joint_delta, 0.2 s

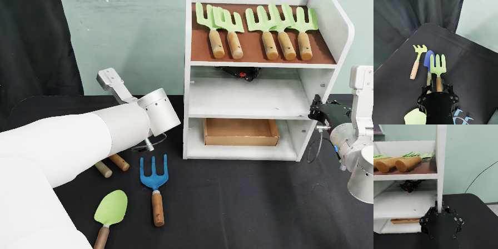R joints 11 13 -27 -111 24 33 -38, 553 -149 216, 98 -5 -21, -5 -100 0, 11. L joints -81 35 108 -71 -136 -3 73, 562 354 63, 36 53 -77, 68 -72 -17, 29. Camera 0 197 719, 69 -5 -72, -4 -100 3

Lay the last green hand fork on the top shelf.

R500500500500500500500489 L502499498504498501499501
